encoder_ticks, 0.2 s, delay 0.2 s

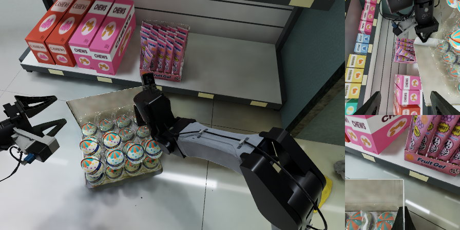R joints 44 117 77 9 26 15, 454 22 58, 86 22 -46, 25 -97 0, 2. L joints 12 68 38 12 61 95, 334 232 174, 63 -76 -15, -25 -1 -97, 71. Camera 9 -17 641, 56 -5 -83, -3 -100 4
2543,3375,2920,2150,2341,2214,2,2188,2822,2477,2187,2744,3123,71

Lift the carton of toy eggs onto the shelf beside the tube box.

2489,3353,2904,2139,2362,2228,0,2188,2822,2477,2187,2744,3123,71
